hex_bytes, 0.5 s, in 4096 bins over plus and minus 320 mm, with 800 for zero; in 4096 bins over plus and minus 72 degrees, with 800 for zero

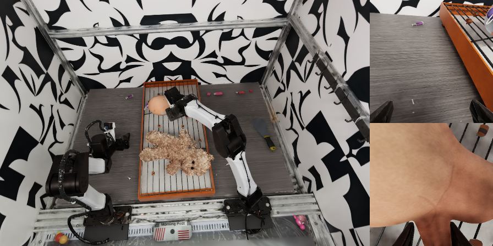R -69 872 648, -24 86 45, 88 0 47, 39. L -346 905 541, 13 44 89, 99 -11 -9, 90. Camera 980, -1 83 56, 100 1 0

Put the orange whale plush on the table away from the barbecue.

8007FE80280180180BDD2800800800800800800000
